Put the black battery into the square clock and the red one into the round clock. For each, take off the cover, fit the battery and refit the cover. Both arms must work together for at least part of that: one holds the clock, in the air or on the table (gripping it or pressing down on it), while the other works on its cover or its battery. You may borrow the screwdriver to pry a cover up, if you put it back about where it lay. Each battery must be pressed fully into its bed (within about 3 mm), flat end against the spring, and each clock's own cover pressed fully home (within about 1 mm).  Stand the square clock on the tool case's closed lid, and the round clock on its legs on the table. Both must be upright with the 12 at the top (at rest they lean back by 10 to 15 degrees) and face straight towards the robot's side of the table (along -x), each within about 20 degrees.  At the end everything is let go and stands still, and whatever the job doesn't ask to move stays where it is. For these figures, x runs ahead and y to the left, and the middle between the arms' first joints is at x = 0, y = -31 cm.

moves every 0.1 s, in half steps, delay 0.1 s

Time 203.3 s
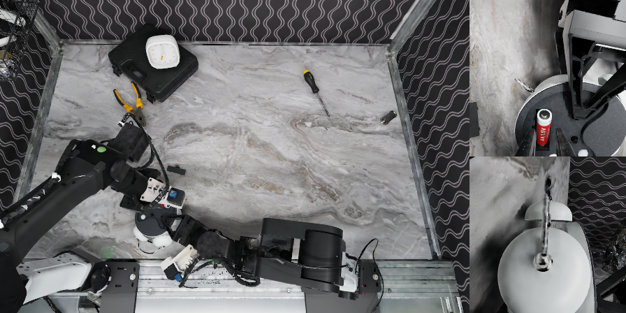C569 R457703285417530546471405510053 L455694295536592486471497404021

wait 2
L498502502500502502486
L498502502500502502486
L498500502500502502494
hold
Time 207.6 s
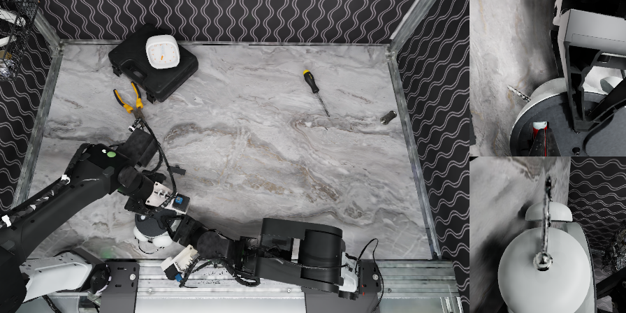C569 R457703285416530546470405509053 L456696294531594486468497405004

L498466537506454499500
L501468543508448498500
L503472549510444498500
L506474556511442495500
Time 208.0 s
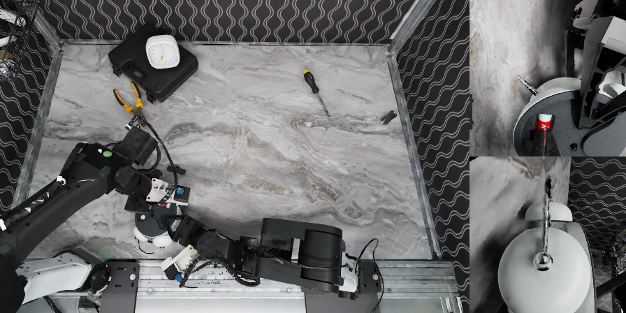C569 R457703285416530546470405509053 L455695296532594490486494401004

L507476558511440495500
L505480560512440497500
L505484560512440497500
L506486562512440497500
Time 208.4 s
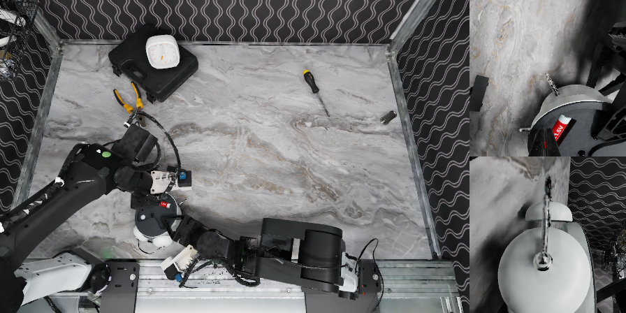C569 R457703285416530546471405510053 L456695302531595500516495401004

L506490562512440497500
L506494562510440498500
L506498562510442498500
L508498562510442498500
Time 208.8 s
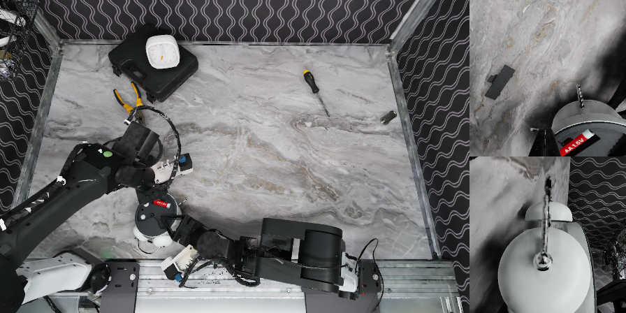C569 R457703285416530546471405510053 L456696307529595509540496408004

L508498562510442498500
L508498562510440498500
L508496564512440497500
L508494564514440499500
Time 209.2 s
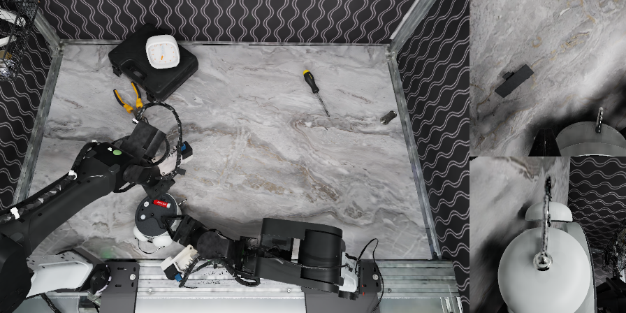C569 R457703285416530546471405510053 L457699312524596514562496422004

L509492566516440498500
L509490566516440497500
L509490568516440497500
L511488567518440496500
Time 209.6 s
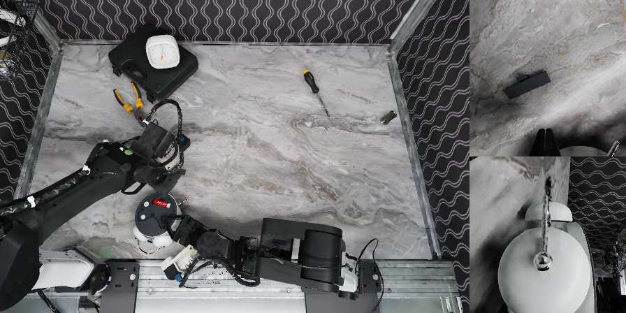C569 R457703285416530546471405510053 L457703315517597519581498441004

L512486565518444496500
L510480555518456496500
L509480551517466494500
L509480547517474494500
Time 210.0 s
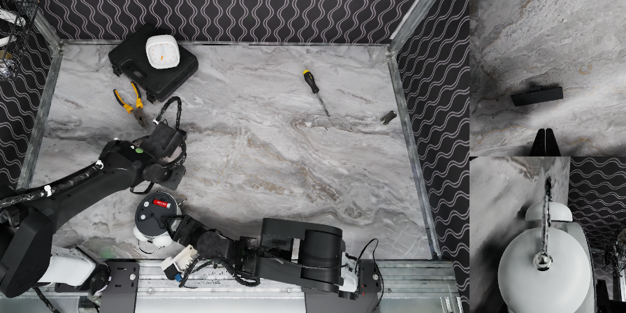C569 R457703285416530546471405510053 L458706318510597522592499461004

L509484547518478496500
L508488543516480497500
L508488543516482497500
L507484539516486497500
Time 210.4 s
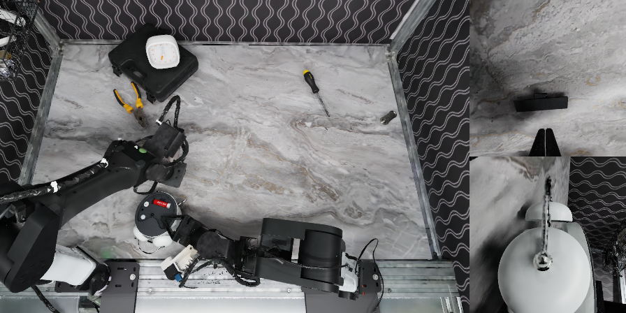C569 R457703285416530546471405510053 L458708320508597524595500469004

L508480537516492497500
L508478535516494497500
L505478532514496499500
L505478532514496499500
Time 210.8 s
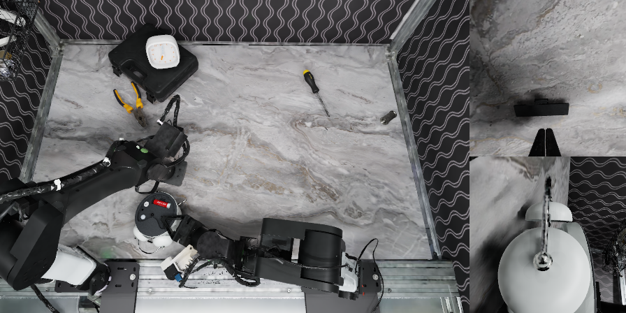C569 R457703285416530546471405510053 L458708321508596525596499472004

L505478530512496499500
L506480527512496497500
L505482523510498498500
L503488514506498499500
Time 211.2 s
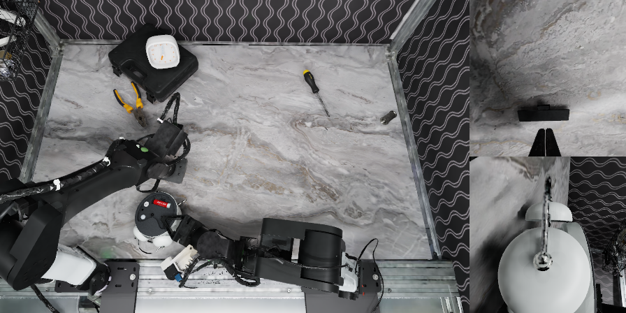C569 R457703285416530546471405510053 L458707323507595529596500474004

L500492508
L499496504
L500498500
hold
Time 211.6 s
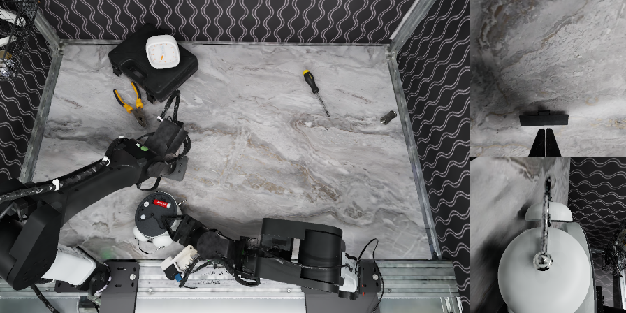C569 R457703285416530546471405510053 L459706325508595531597501474004

hold
L498504498500500500540
L498508498500500500540
L498512498500500500540
L497518497500500500531
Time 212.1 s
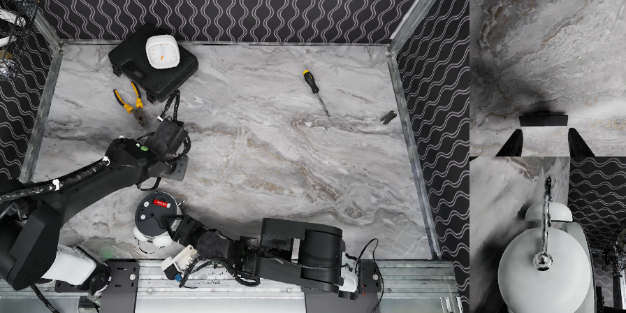C569 R457703285416530546471405510053 L459706325508595531597501474048

L496522493498500500521
L493530489496500501506
L491534488
L491538488495500503500
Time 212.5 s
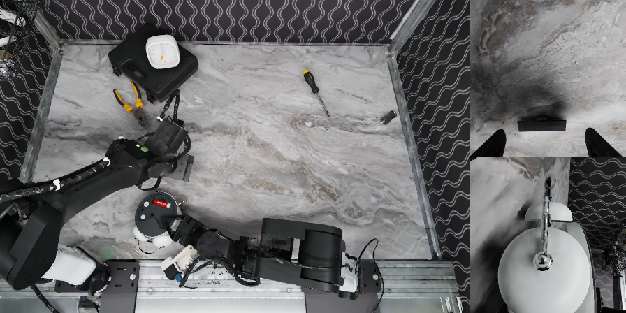C569 R457703285416530546471405510053 L460706326509594533597500474073

L493540487495500503500
L493540487495500503500
L493534487
L493532487
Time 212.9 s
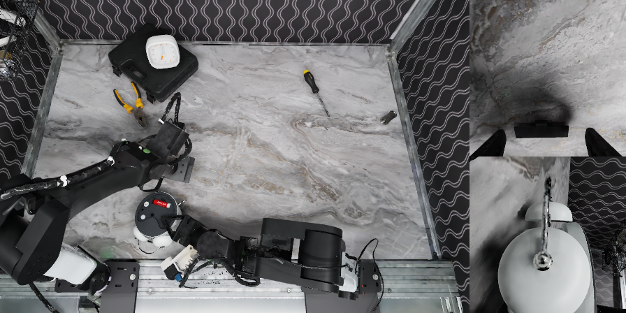C569 R457703285416530546471405510053 L460709326509594533597500474073

L493532487
L491532486
L491528486495500503500
L491524486
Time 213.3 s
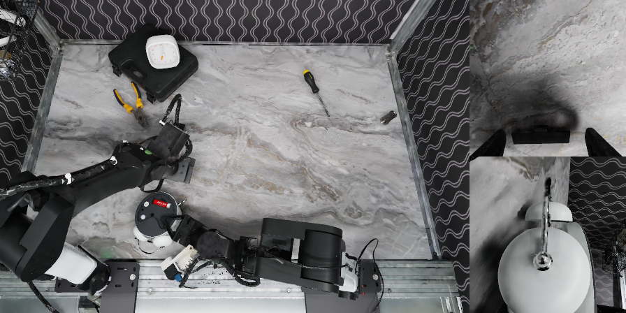C569 R457703285416530546471405510053 L460711326509594533597500474073

L491520486
L491522486495500503500
L490522484495500503500
L491518486495500503500
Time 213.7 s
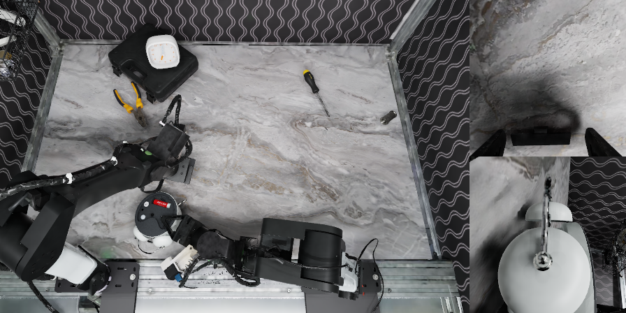C569 R457703285416530546471405510053 L459712326509594533597500474073

L494510491
hold
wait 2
L500500500500500500495
L502500500500500500495
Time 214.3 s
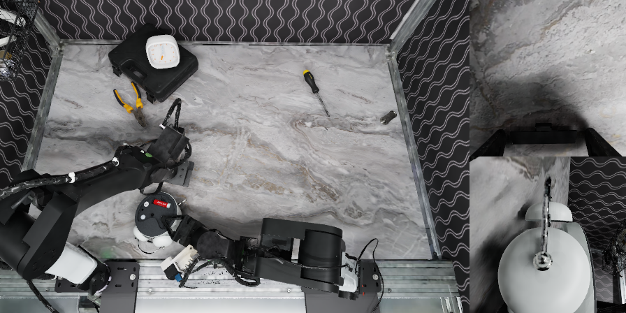C569 R457703285416530546471405510053 L459714324508595531597501474072

L500500500500500500490
L500500500500500500490
L500500500500500500490
L500500500500502500490
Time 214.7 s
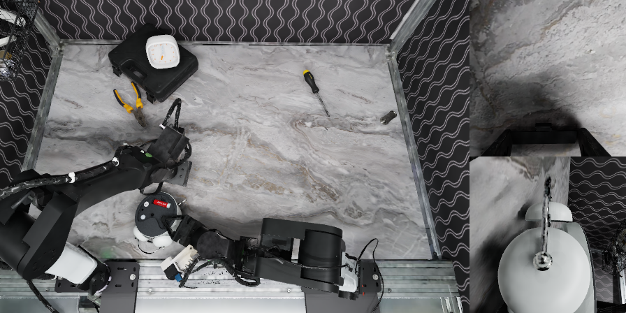C569 R457703285416531546471405510053 L459714324508595531597501474059

L500500500500500500490
L500500500500500500490
L502500500500502500495
L500500500500500500495
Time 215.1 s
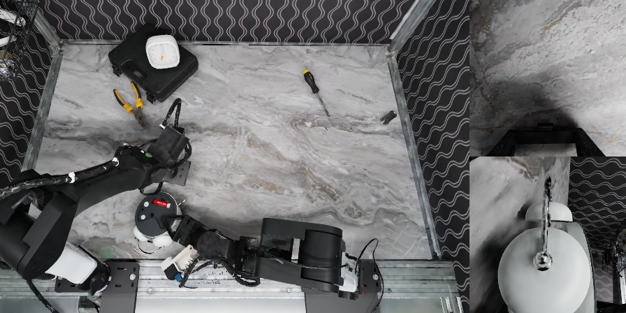C569 R457703285416531546471405510053 L459714324508595531597500474054

L500500500500500500495
L500500500500500500505
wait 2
L500484500
L500468500
L496436493496502499500
L495404487493504497500
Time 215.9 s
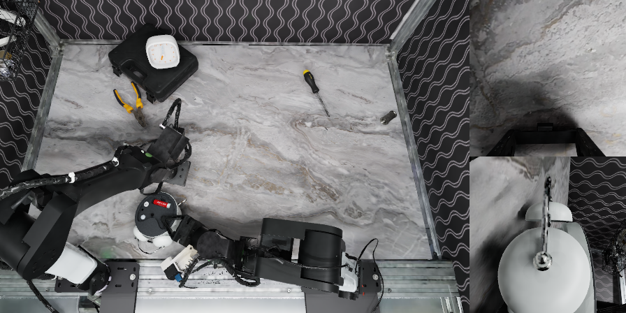C569 R457703285416531546471405510053 L458713324507595530597501474055

L492384475488506492500
L485384460481508490500
L473404434472510492500
L469418415467512491500
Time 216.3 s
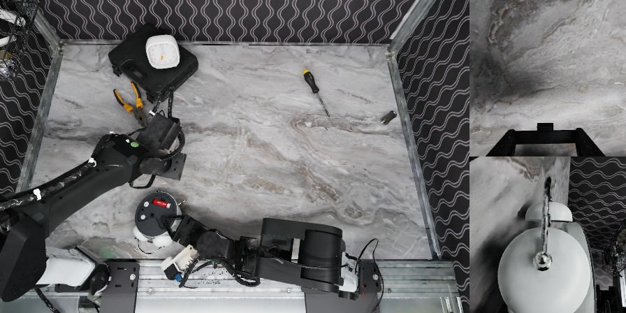C569 R457703285416531546471405510053 L457698323511595527596496473055

L468430403465514491500
L470438400465516489500
L480450418471514490500
L487472423471514488500
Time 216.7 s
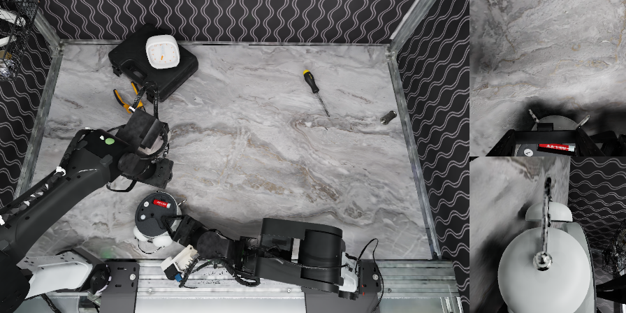C569 R457703285416531546471405510053 L452689311515598513595489470055

L493488430473512488500
L494496436475512487500
L496498444479510490500
L498504455484508491500
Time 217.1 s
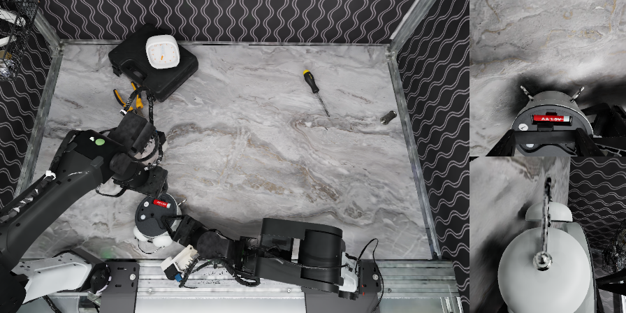C569 R457703285416531546471405510053 L451688304520598501593482468055

L503506467488506492500
L504508472490504492500
L505506478492504494500
L507502484496504493500
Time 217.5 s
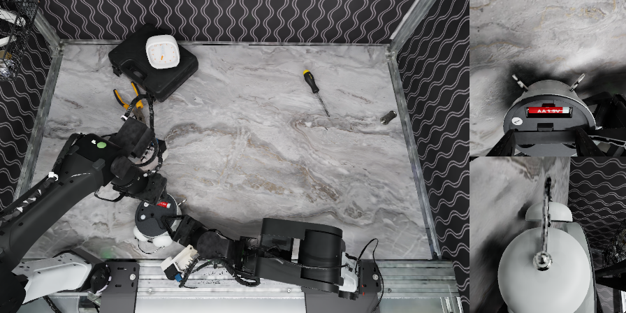C569 R457703285416531546471405510053 L451691299521598494592479467055

L508502488497504495500
L508506490499502494500
L508508490499502494500
L508504490499502494500
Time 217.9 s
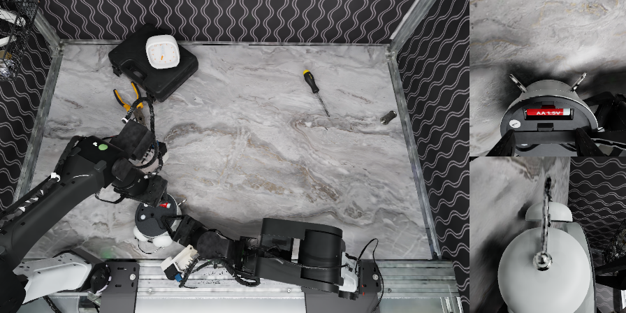C569 R457703285416531546471405510053 L451693299521598493592478467055

L506498492
L507494494
L506494492
L506494492
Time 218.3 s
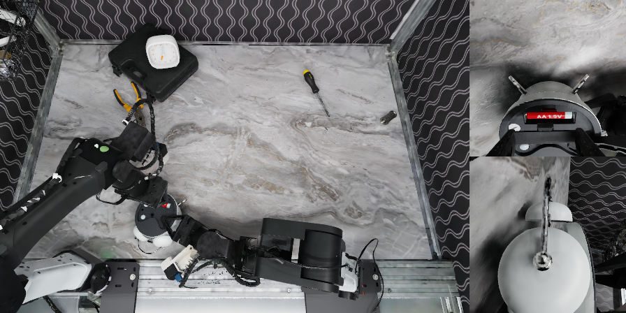C569 R457703285416531546471405510053 L451694299522597494592478467055

L506494490
L504494491
L503494493
L501494494
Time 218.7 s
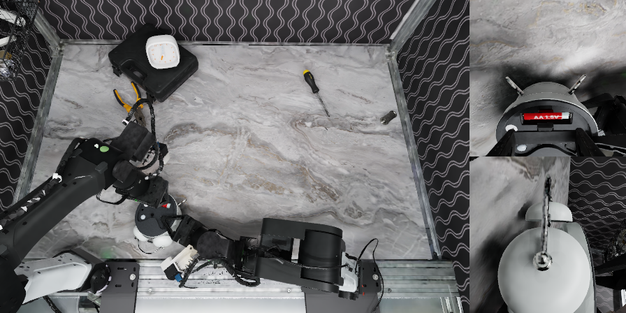C569 R457703285416531546471405510053 L452694298523597493591476467055

L499496494
L499498496
hold
hold
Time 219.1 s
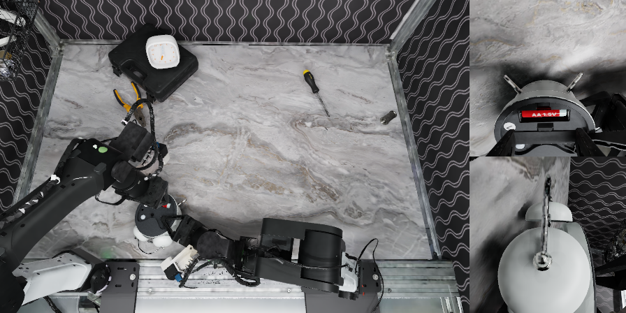C569 R457703285416531546471405510053 L452693298524597493591475467055

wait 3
L500506500
L502512498
L502514498502498502500
L502516502
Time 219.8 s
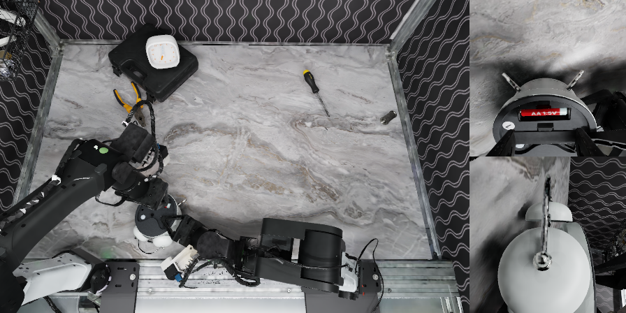C569 R457703285416531546471405510053 L451694297523597492591475466055

L506516507506498499500
L505510511506496499500
L503506512506496499500
L503502514506496499500
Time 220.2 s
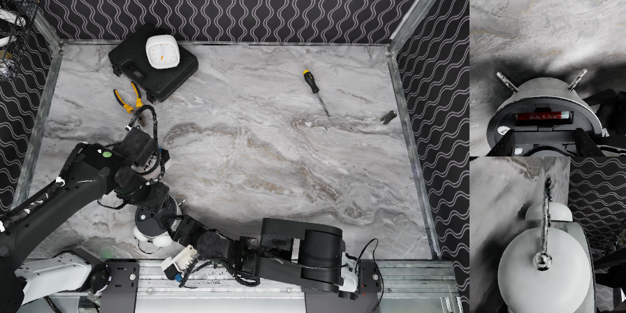C569 R457703285416531546471405510053 L452696296523597491591475465055

L503502512504496501500
L502500510504496501500
L500500510
L500502508
